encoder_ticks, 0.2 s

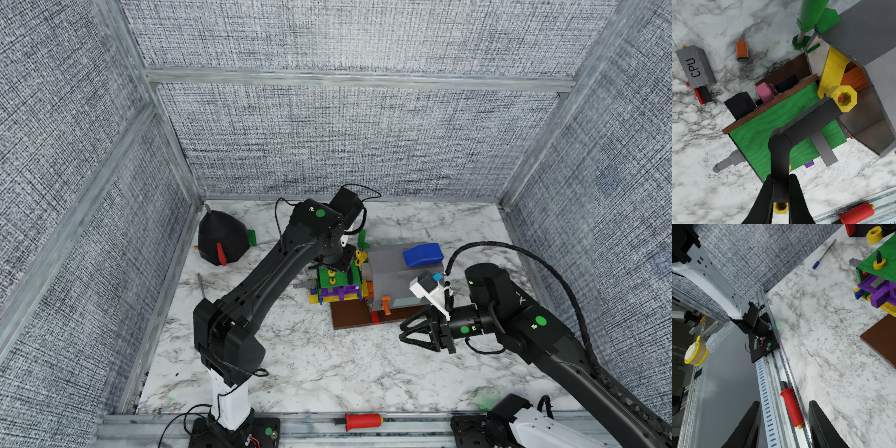R joints 30 56 51 -40 -52 2, 149 -64 253, -1 90 -44, 77 -28 -57, 35. L joints -35 107 113 -80 -2 -11, 328 78 225, 24 -13 -96, -41 -91 2, 11. Camera -92 98 900, 63 -3 -78, -1 -100 3
2391,2683,2634,1594,1461,2074,35,1652,3260,3328,1136,2024,1921,11

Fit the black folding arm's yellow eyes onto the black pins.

2391,2683,2634,1594,1461,2074,35,1650,3266,3335,1133,2025,1928,0
